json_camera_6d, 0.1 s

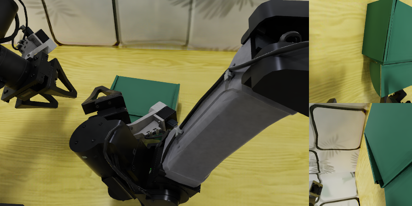R -91 14 546, -28 -54 79, 15 79 60, 90. L -184 -12 556, 57 42 71, 82 -34 -46, 52. Camera 514, 0 -67 -75
{"right": {"position": [-0.091, 0.014, 0.546], "rotation": [0.948, -0.285, 0.140, 0.150, 0.789, 0.596], "gripper": 0.090}, "left": {"position": [-0.184, -0.012, 0.556], "rotation": [-0.052, -0.843, 0.536, 0.823, -0.340, -0.455], "gripper": 0.052}}

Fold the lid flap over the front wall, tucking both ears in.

{"right": {"position": [-0.087, 0.014, 0.548], "rotation": [0.942, -0.303, 0.144, 0.163, 0.788, 0.594], "gripper": 0.090}, "left": {"position": [-0.184, -0.012, 0.556], "rotation": [-0.051, -0.843, 0.536, 0.823, -0.340, -0.456], "gripper": 0.053}}
